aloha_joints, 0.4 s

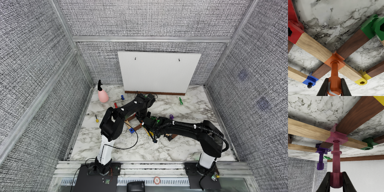R joints 59 103 71 -54 41 -96, 266 -74 96, 60 -29 -74, 44 90 0, 19. L joints -38 119 98 -72 2 -23, 301 66 76, -6 2 -100, -25 -97 -1, 19. Camera -124 59 886, 64 0 -77, 0 -100 0
[-0.657, 2.079, 1.711, -1.256, 0.034, -0.409, 0.21, 1.035, 1.800, 1.241, -0.941, 0.721, -1.677, 0.21]

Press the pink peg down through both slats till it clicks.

[-0.657, 2.079, 1.711, -1.256, 0.034, -0.409, 0.06, 1.033, 1.810, 1.233, -0.920, 0.721, -1.682, 0.06]
